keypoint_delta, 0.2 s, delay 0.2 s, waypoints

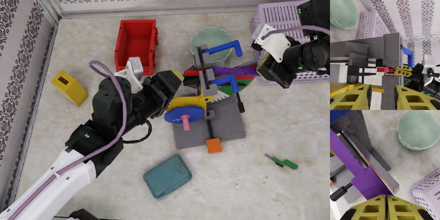R 151 646 386, -52 79 33, 53 -2 85, 0. L -49 596 335, 68 32 67, 37 -93 7, 23. Camera 853, -12 91 41, 99 13 0

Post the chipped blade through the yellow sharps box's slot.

R499520493506509482506512482 L501499497498504499502496499
